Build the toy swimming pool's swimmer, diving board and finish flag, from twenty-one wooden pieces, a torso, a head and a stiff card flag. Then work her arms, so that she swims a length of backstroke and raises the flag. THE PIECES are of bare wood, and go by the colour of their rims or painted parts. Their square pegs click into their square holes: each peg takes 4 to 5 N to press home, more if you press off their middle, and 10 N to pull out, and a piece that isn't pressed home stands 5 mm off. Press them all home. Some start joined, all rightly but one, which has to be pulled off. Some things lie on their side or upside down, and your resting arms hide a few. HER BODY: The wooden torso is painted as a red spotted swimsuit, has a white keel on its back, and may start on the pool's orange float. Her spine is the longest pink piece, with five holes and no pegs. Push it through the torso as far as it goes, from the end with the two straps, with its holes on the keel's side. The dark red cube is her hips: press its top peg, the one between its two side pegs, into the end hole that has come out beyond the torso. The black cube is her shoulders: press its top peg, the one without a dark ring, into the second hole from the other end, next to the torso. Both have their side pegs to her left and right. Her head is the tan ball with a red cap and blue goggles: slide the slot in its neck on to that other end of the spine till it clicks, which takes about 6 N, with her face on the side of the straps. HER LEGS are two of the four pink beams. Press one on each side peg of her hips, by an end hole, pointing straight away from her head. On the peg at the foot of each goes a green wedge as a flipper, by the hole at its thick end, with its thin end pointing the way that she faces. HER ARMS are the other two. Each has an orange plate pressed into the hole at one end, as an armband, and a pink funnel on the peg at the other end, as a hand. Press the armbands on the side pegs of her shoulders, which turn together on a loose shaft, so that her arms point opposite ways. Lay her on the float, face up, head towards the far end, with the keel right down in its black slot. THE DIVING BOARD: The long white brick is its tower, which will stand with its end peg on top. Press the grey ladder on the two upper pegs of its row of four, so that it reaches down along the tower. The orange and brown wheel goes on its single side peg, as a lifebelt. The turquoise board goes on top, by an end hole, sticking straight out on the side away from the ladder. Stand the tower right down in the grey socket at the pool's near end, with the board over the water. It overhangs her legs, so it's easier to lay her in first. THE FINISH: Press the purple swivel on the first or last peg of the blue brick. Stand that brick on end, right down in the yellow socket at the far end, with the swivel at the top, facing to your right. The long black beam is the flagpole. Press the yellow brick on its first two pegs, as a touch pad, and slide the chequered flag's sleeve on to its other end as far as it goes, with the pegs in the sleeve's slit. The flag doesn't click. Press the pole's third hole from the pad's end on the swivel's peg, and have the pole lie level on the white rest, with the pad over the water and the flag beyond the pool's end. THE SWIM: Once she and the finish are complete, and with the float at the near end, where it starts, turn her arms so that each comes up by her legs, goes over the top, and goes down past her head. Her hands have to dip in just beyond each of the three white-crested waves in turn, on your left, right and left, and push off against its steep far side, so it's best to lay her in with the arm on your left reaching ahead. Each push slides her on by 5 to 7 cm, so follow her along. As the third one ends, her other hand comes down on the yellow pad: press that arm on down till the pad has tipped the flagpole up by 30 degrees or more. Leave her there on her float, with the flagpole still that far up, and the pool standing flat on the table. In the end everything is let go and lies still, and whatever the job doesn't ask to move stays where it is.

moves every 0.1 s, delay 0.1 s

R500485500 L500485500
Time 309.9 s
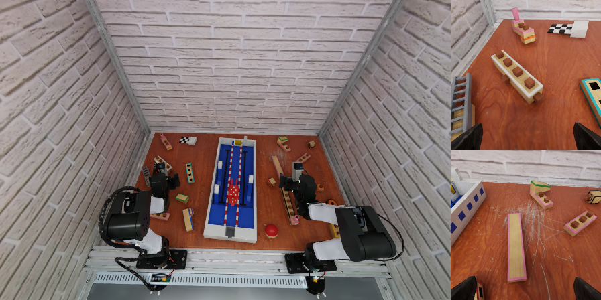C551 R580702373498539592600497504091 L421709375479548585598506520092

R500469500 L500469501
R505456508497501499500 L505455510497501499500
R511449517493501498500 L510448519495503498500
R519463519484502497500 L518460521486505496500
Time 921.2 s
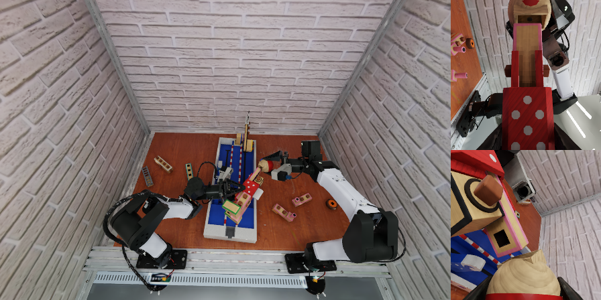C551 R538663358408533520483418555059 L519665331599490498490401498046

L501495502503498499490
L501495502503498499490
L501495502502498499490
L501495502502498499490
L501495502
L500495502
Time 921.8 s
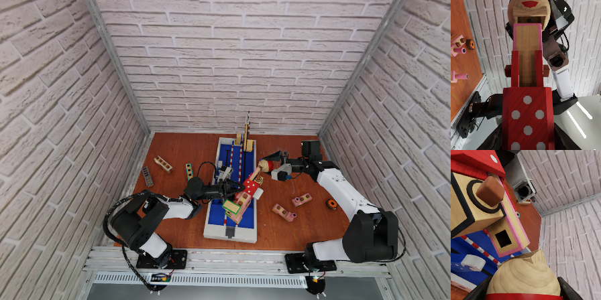C551 R538663358408533520483418555059 L519665332599490499490401497046

L500495502
L500495501
L501495501
L501495501
L501495501
L501496501
L501496501
L500496501
L500496501
L500496501
L501496501
L501496501
L500496501
L500497501
L500497501
L501497501
L501497501
L501497500
L500497501
L500497501
L500497501
L500499500503500500490
L500500500504500500490
L500500500504500500490
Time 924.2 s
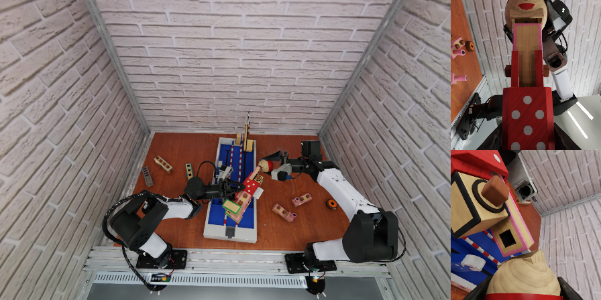C551 R538663358408533520483418555059 L519665332599489499489401495046

hold
hold
hold
hold
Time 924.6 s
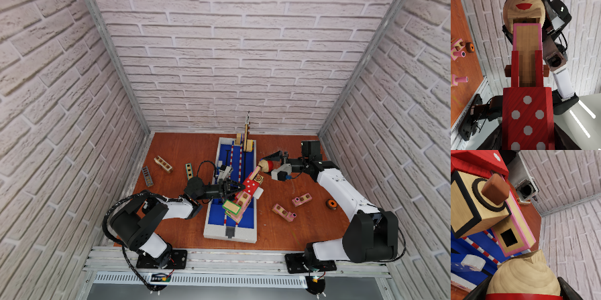C551 R538663358408533520483418555059 L519665332599490500489401494046

R500500499 L501500502
L502500504
R500500498 L502500506501500499490
R499500497499499501490 L502503507
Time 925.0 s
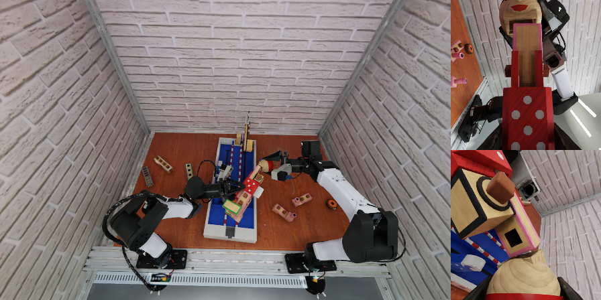C551 R538663358408533520483418555059 L519663333599488500488401492046

R498500496 L502505506
R498500495 L502504506500499500490
R498500495499498501490 L501503506
R498500495 L501503506
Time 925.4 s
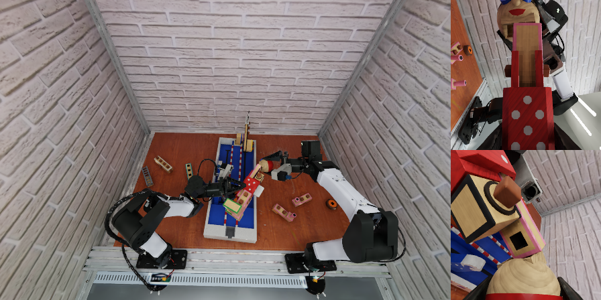C551 R538663358408533520483418555059 L519663333599488499488401491046

R498500495 L501503506
R498500495 L501503506
R498500495 L502504505
R498500495 L503504504
R498499495 L504506503498499501490
R498498496 L505508501497500502490
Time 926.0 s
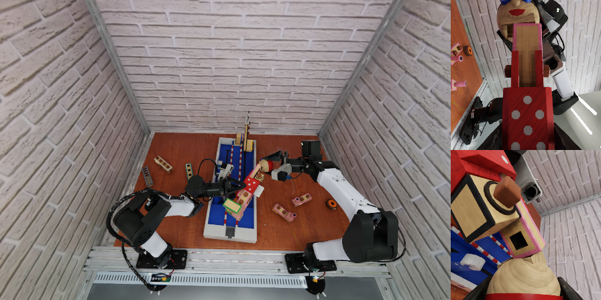C551 R538663358408533520483418554059 L519664333599488499488401490046

R497497496499498502490 L506511499496501502490
R496495495500498502490 L507515498494501503490
R496494495500497502490 L506517497493502504490
R495492494501497503490 L507519495491503505490
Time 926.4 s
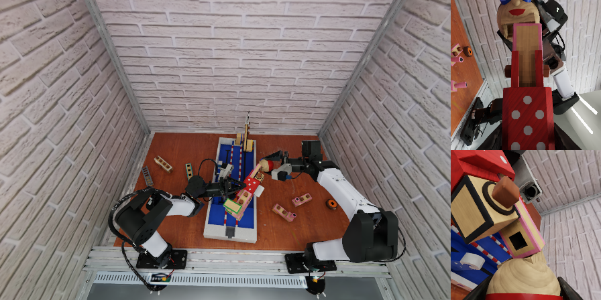C551 R538663358408533521483418554059 L520664333599488498488401489046

R495491494501496503490 L506520494491503506490
R494490494502496504490 L507521493490504506490
R494490494502496504490 L506521494490504506490
R495491495502497503490 L505519495490503506490
